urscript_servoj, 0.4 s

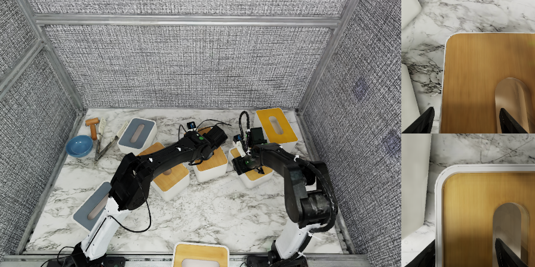R joints 9 100 60 -27 -7 -15, 379 -226 41, 36 17 -92, 43 -90 0, 68. L joints -47 137 120 -54 -35 -61, 429 -23 79, 59 20 -78, 32 -95 1, 76. Camera -137 -43 881, 63 -1 -77, 0 -100 1
servoj([0.1581, 1.7511, 1.0484, -0.4718, -0.1290, -0.2704]) # right
rq_move(71) # right
servoj([-0.8265, 2.3956, 2.0935, -0.9504, -0.6033, -1.0642]) # left
rq_move(47) # left

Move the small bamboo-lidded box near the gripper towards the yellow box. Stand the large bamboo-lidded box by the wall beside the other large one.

servoj([0.1468, 1.7474, 1.0580, -0.4785, -0.1335, -0.2743]) # right
rq_move(68) # right
servoj([-0.8437, 2.3672, 2.1436, -1.0560, -0.6325, -1.0978]) # left
rq_move(46) # left
